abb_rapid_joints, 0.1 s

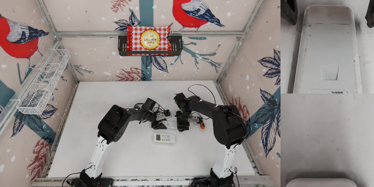R joints 19 113 75 -53 0 114, 334 -192 19, -1 0 -100, -100 9 1, 75. L joints -36 132 84 -6 45 42, 346 -96 14, -8 -80 -59, -100 8 4, 55. Camera -126 70 885, 64 -1 -77, -1 -100 0
T_ROB_R: MoveAbsJ [19.2,113.5,75.5,-52.6,0.2,114.2], vmax, fine, tool0;
T_ROB_R: g_MoveTo 75.0;
T_ROB_L: MoveAbsJ [-36.4,132.4,83.7,-6.4,44.5,42.1], vmax, fine, tool0;
T_ROB_L: g_MoveTo 55.5;

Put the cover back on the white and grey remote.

T_ROB_R: MoveAbsJ [18.4,110.8,75.7,-53.3,-0.6,110.4], vmax, fine, tool0;
T_ROB_R: g_MoveTo 80.4;
T_ROB_L: g_MoveTo 41.6;
